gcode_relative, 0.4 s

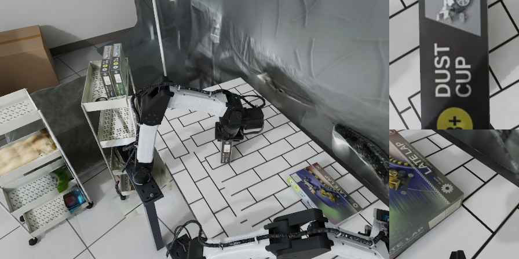R 518 -399 79, 67 57 -48, 68 -73 9, 0. L 341 116 123, 23 38 -90, 84 -54 -2, 34. Camera -142 -441 930, 36 59 -72, 85 -52 0

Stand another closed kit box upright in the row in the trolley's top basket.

T2 G91 G1 X3.2 Y11.4 Z51.1 A0.5 B-2.7 C0.3 S27.4
